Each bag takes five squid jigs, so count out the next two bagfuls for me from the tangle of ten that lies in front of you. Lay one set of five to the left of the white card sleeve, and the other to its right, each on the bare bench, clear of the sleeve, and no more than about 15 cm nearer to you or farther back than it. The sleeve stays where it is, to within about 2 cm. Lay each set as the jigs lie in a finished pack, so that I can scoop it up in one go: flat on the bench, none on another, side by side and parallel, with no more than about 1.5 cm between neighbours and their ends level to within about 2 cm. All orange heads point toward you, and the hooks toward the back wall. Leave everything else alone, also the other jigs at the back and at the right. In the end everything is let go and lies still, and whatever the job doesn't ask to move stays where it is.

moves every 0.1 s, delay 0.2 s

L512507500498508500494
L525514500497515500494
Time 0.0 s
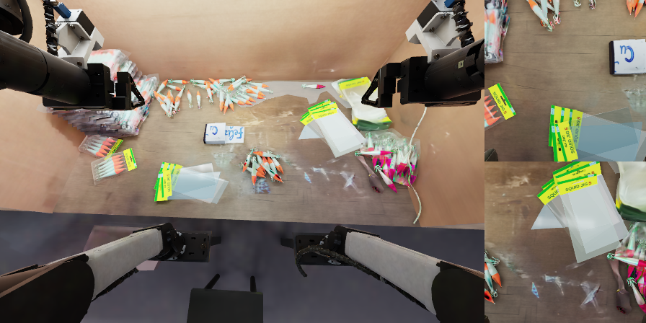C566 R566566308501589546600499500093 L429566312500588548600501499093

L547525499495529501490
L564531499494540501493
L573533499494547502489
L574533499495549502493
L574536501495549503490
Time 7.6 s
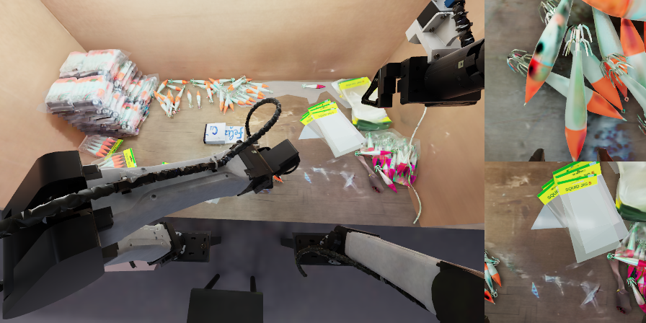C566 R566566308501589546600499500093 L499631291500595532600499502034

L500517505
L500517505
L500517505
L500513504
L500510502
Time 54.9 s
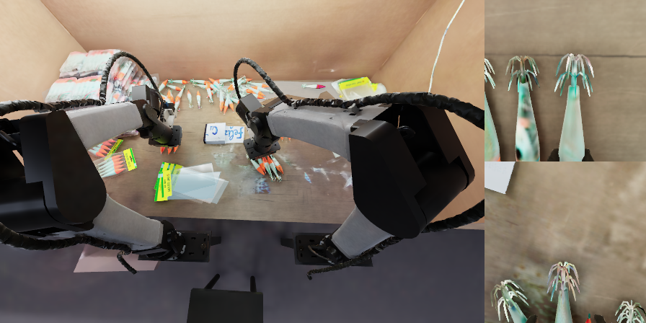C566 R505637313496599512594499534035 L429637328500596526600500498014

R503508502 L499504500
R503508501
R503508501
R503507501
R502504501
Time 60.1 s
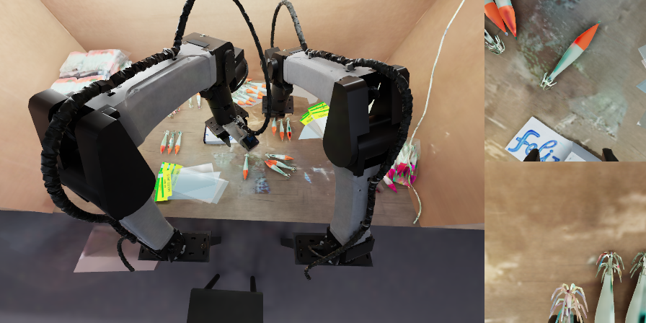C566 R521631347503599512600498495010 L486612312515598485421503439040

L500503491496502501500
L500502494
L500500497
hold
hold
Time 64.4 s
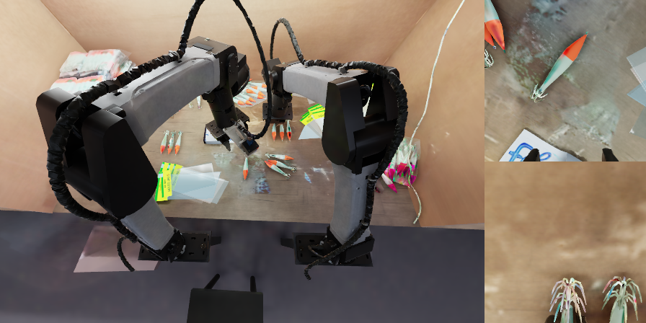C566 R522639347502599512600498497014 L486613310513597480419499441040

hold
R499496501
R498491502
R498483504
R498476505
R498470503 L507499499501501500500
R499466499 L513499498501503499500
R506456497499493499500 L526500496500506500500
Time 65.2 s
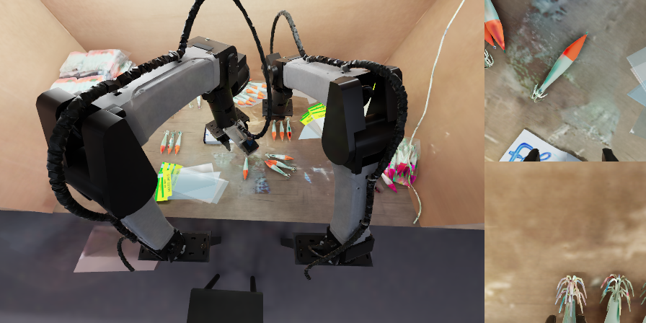C566 R521634349501599513600499497014 L486613310513597480419499441040

R513447497499486500500 L535502494500508500500
R524443497499474500504 L541506492498509501500
R533441496499464500500 L539510489497509502500
R537452493499456499513 L538511490496509502500
R536462491499451499511 L537511489496508502500
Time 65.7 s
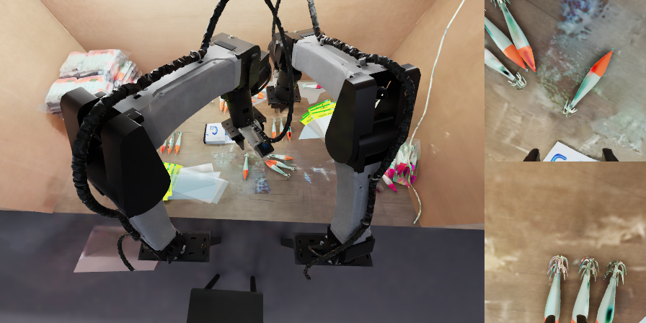C566 R528620351500599512599498515017 L500612308513598482412503452040

R525474490499458500516 L534511490497508502500
R514479491500467501511 L530511489496507503500
R503484494501478501511 L522509490496505503500
R498489495502487501505 L515508492496503503500
R495489497502492502500 L505510493496501503500
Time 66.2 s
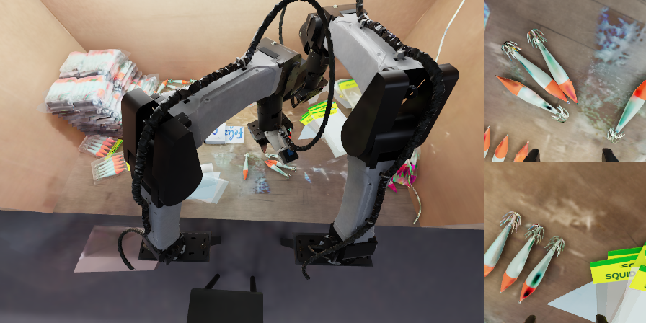C566 R541614350497600507584499554040 L515613306511598481407503463040

R495489497502496502500 L501513494496500503500
R495489497502497502500 L499513495497499503500
R495489497502498501500 L499513495497499503500
R496489498 L499512495496499503500
R496489497 L499512495497500503500
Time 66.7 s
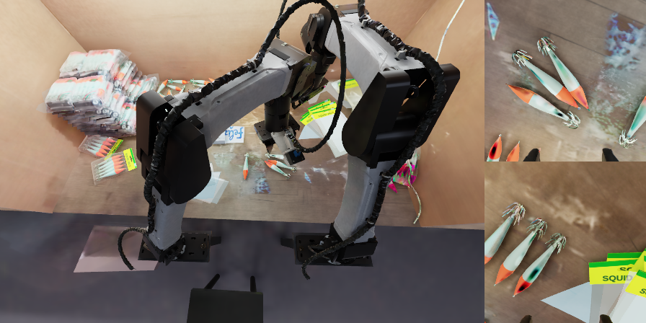C566 R540614350496600507581499559042 L516614306510598481407503464040

R496489498 L500511495497500503500
R496489498 L500510495497500502500
R497492498 L500507497
R498495498 L499504498
R499499499
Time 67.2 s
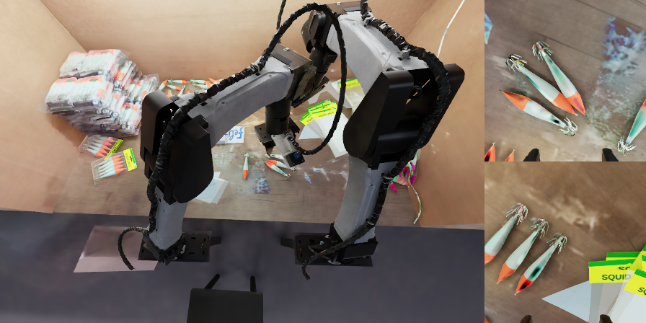C566 R540612350495600509580499560042 L516616305508597478407500464040

hold
hold
hold
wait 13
L503504498500493500483
L505511496500487500483
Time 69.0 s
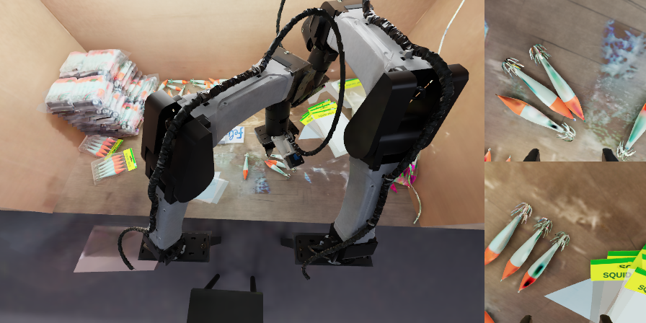C566 R540611349495600509580499560042 L516617304508597478407499464040

L508516493500477500490
L513515493501471498500
L518512493503467496500
L520510496504465495500
L520510499504469495500
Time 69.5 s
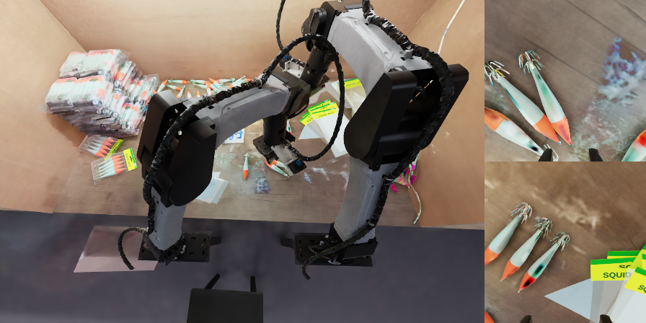C566 R540611349495600509580499560042 L516626300509597476418494443023

L520509501504474495500
L518509503503482495500
L516508503503488495500
L514506504503493495500
L512506503503496496500
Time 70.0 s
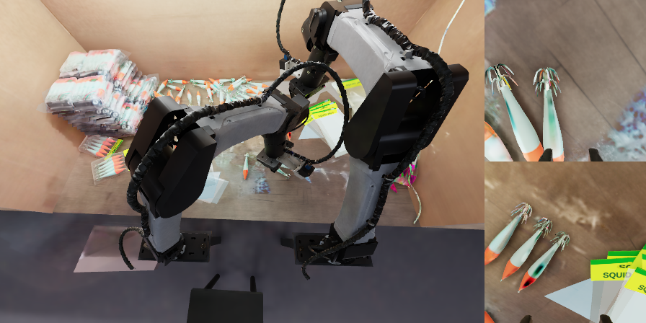C566 R540611349495600509580499560042 L519633298516597481438495422023

L511505502503498497500
L510506501502499497500
L509508500
L508511500
L508513499
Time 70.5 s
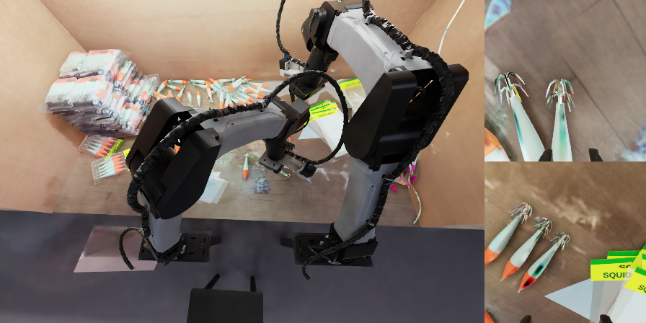C566 R540611349495600509580499560042 L521635298519597484440498420023

L508515499
L508517498
L507519498
L506516499
L505513499
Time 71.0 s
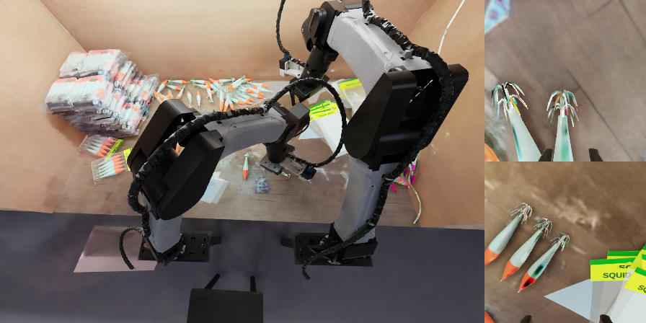C566 R540612349495600509580499560042 L523638297520597485440500420023

L505509500
L504508500
L504507499
L503507499
L503506499
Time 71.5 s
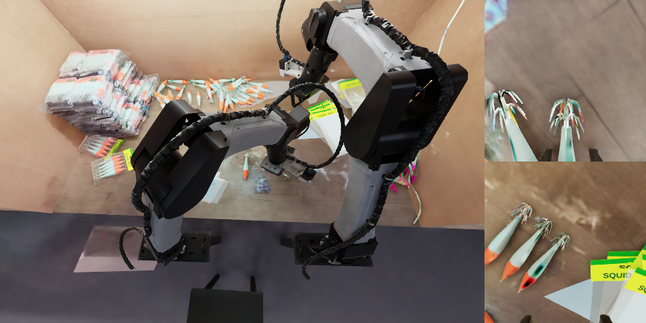C566 R540612349495600509580499560042 L523640298521597485441500420023

L502504500
L502504500
L501502499
L501500499
L501500499500500501477
L502500500500500501477
L501500500500500501489
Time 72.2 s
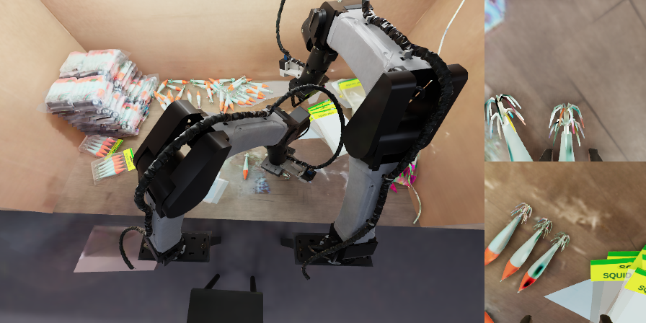C566 R540612349495600509580499560042 L524640297521597485441500419012

L501500500500500501489
L501500500500500501489
L501489500
L500478500
L500462501
L499450502
L487455506501491499490
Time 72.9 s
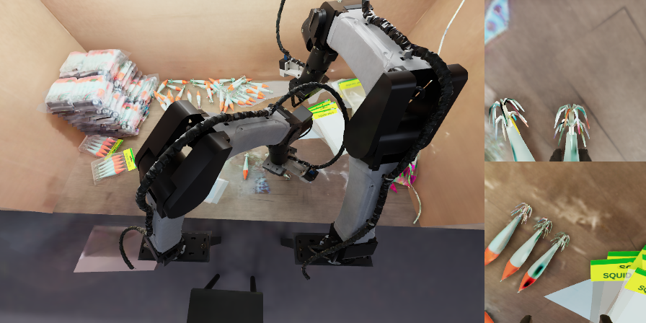C566 R540612349495600509580499560042 L524638297519597484441498420012

L473464510501483499490
L451475518501468500490
L435483528501456500490
R496500486500493500500 L429488535502448499490
R492500472500485501500 L431488540505446499490
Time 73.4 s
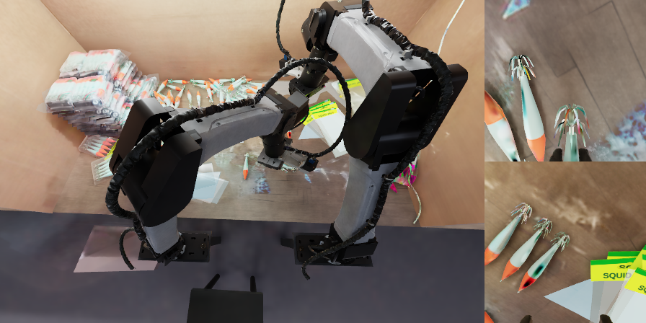C566 R539612349495600509580499560042 L513629300521597486462495408012

R486499444500471501500 L434488541507446499490
R480489429504461502500 L434488542507445499490
R476485422507453504500 L432490542507445500490
R474489423508450506500 L431490541506444501490
R480495442506459505500 L429494540506445501490
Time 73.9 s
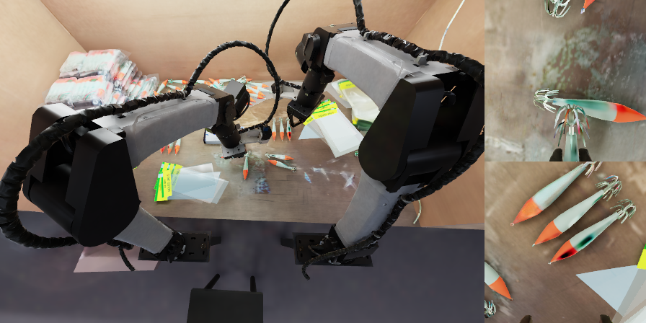C566 R535615327495600501556502583042 L484628312524597501531494405012

R486498460503470504500 L428496539506445502490
R492501483503482503500 L426499538506444502490
R496505491502491503500 L426500539506444503490
R498503493501495503500 L431502536506448503490
R498499494501498503500 L435504533504452504490
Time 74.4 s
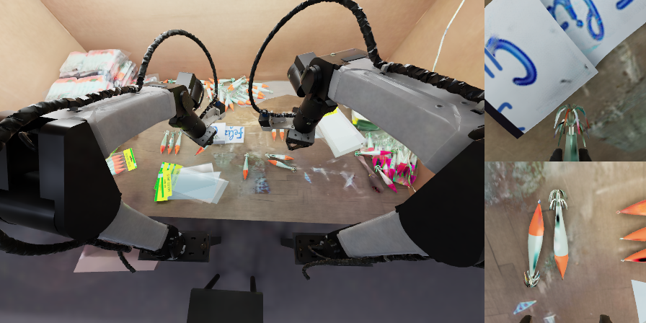C566 R530615312492600503522499598042 L457629326515597517585496448012

R498497494501499503500 L450500529505463504490
R498497493 L460493527506471504490
R499497492 L475493520506482503490
R499497492 L483496515506489503490
R499496493 L487498510505494503490
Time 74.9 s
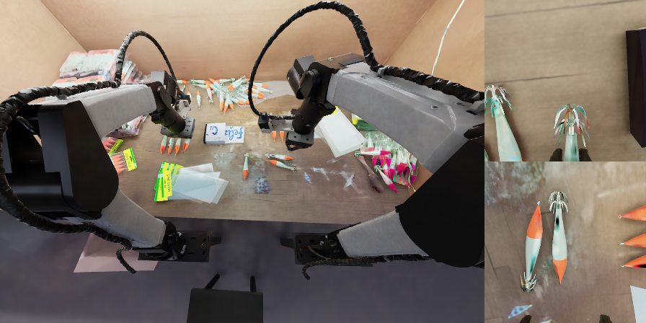C566 R529616312491600503520499598042 L440632333505598520599496491012

R499497496 L489497509505496504490
R500499497 L489497507504497504490
R501501497 L489497506503497504490
R501501498 L489497505503498504490
R501501498 L489497505503498504490
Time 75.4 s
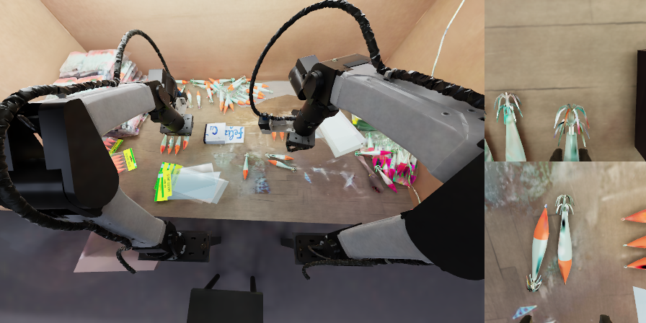C566 R529615311489599504520498598042 L440632334505597522600496494012

L490497505503498503490
L493497503502499502490
L496498502
L499498500
hold
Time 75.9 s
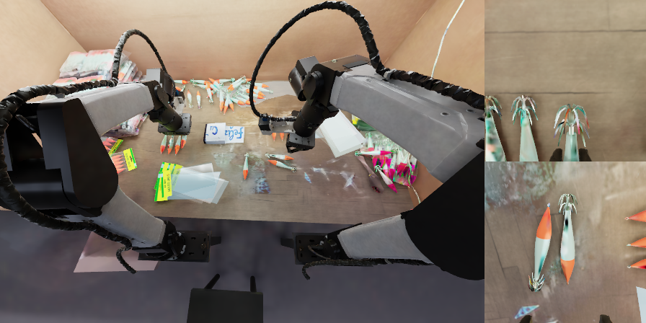C566 R529615310489599503520499598042 L437632335502597524600499496012

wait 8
L500498500
hold
hold
hold
hold
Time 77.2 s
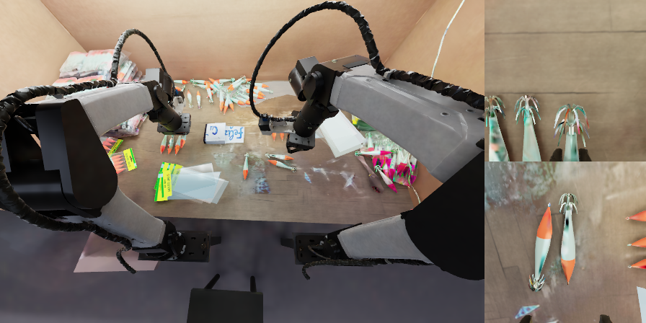C566 R529615310489599503520499598042 L437632335501597524600500496012

hold
R501507502500500500489 L499502500
R501514503500500500489 L498504500
R501521504500500501494 L497507500
R500526507 L497509500
R499528509 L497510501
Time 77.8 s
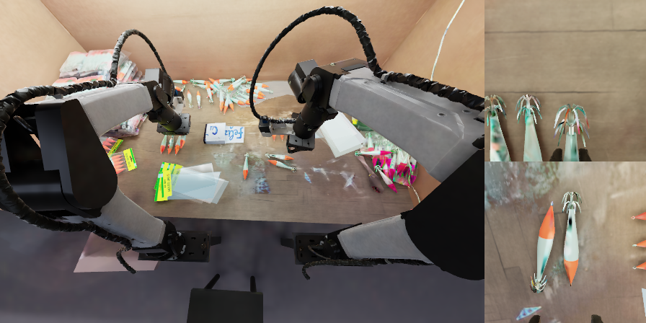C566 R529618309489599502520500598032 L436632335501597524600500496012

R498529510 L498510502
R497528510 L499510503
R496526509 L500510503
R495523509 L500512502
R495522508 L500513502
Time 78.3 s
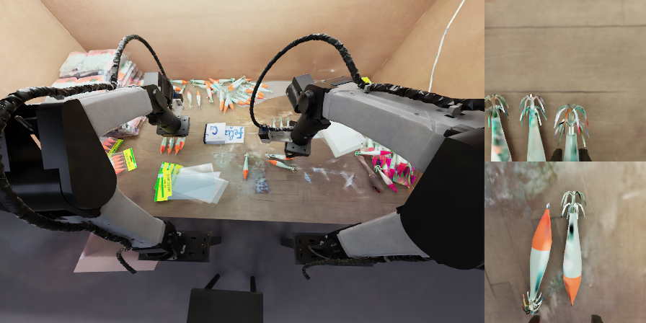C566 R529627310489599502520500598032 L435634335501597525600500496012

R495520507 L501514502
R496519505 L501515501
R496517505 L501517501
R496517505 L501518500
R496517504 L501516500
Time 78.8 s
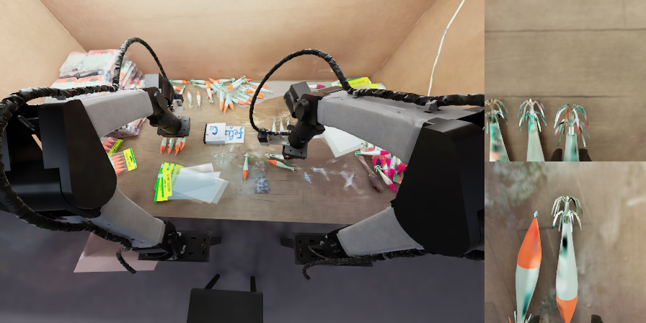C566 R529632311489599504520499598032 L435635335501597526600500496012

R496518503 L501513500
R496517502 L501511501
R496517502 L501511501
R496514502 L501511500
R496511502 L501509500
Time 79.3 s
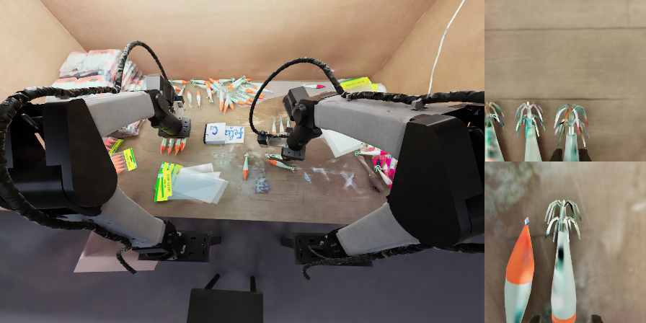C566 R529636311489599504520498598032 L435637335501597526600500496012

R496509502 L501505501
R496508502 L500501501
R496508501
R496508500
R496506500
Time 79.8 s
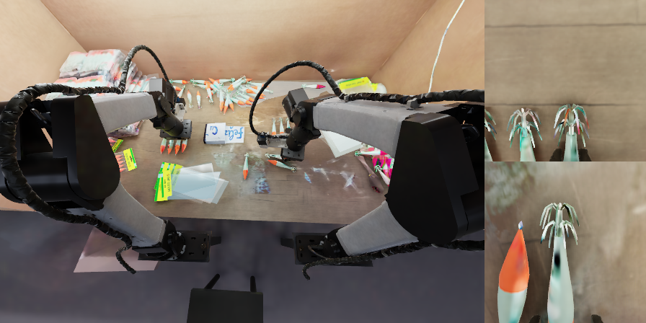C566 R529637312489599504520498598032 L435639335501597524600500496012

R497502501
R498500501
hold
hold
hold
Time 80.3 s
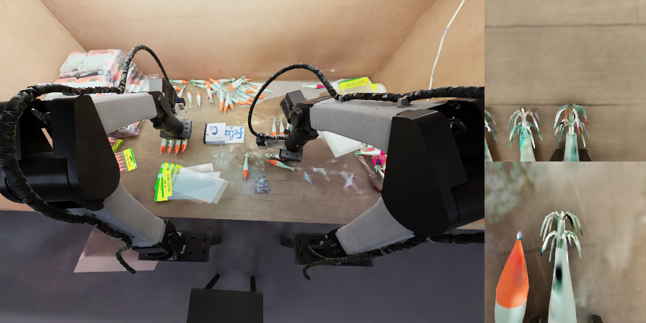C566 R528639312488599503520499598032 L435639335501597524600500496012

R500500501500500500478 L501500500500499500514
R500500501501500500478
R500499501501500500489
R500499501501500500494 L500500500500499500490
R500499500500500500494 L500500500500499500490
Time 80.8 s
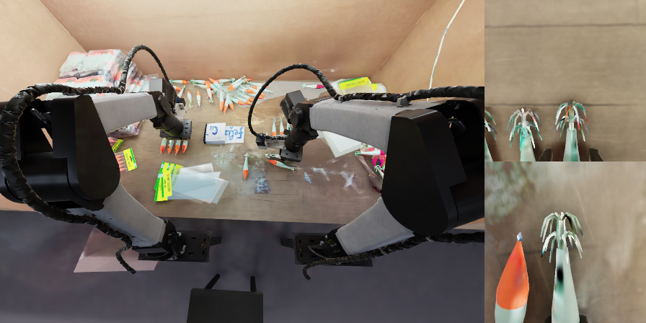C566 R528639312488599503520499598015 L435639335501597524600500496024

R501499500500500500495 L500500500500499500494
hold
hold
hold
R500488500 L500496501
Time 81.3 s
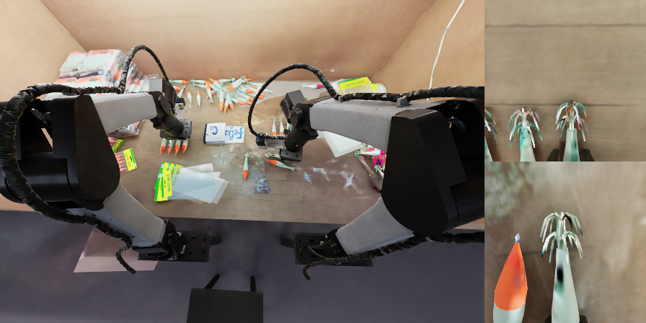C566 R528639312488599503520499598015 L435639335501597524600500496015

R500477500 L501492503
R500461500 L501484503
R500447502 L500477504
R498454505502508500490 L500469502
R496468506500515500490 L500463500
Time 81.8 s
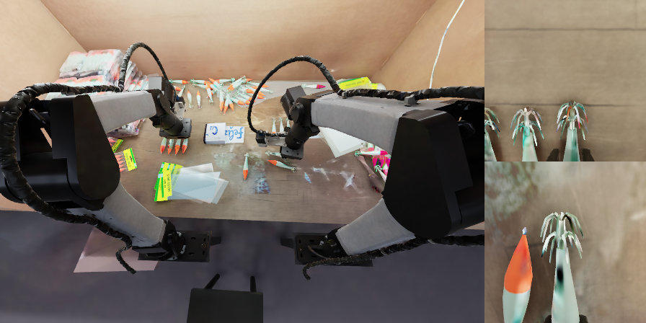C566 R527631313488599503520499598015 L435637336501597524600500497015

R493486510497528500504 L507452495500509500500
R490494518497538499500 L514442491501517500500
R487499526498546499490 L528440483501533500500
R487501530498550498490 L542442477500547500500
R488501532499553498504 L550455471498556500506
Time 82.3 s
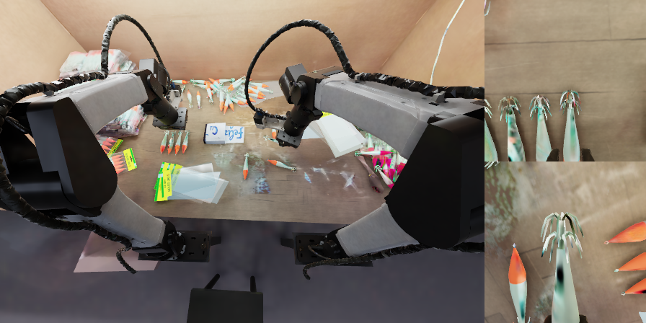C566 R523623319488599507549500587015 L437622337502597525599501487015

R489501534500554498500 L551466469497559500506
R490506533501555498490 L549479468497560500509
R490510532500555497490 L548486468498561499506
R492513530500551497504 L548490470499562498508
R493513529501547497500 L549492472500562498505
